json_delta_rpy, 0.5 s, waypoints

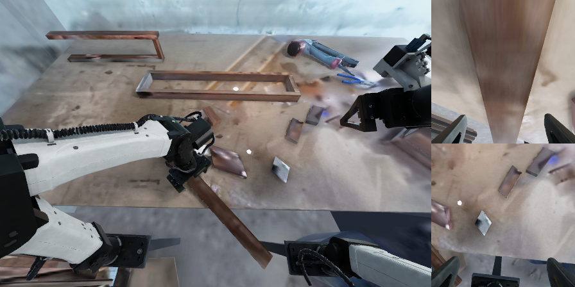R 275 -322 294, 42 4 -91, 9 -100 0, 94. L 211 85 40, -12 -11 -99, 72 -69 -1, 86. Camera 47 0 560, 51 3 -86, 3 -100 -1

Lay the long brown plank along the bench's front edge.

{"right": {"position": {"x": -13.9, "y": 69.2, "z": -23.9}, "rotation": {"roll": -1.0, "pitch": 3.6, "yaw": 6.2}}, "left": {"position": {"x": 3.1, "y": 4.1, "z": -11.5}, "rotation": {"roll": 1.3, "pitch": -0.7, "yaw": 2.7}, "grip": 0.96}}
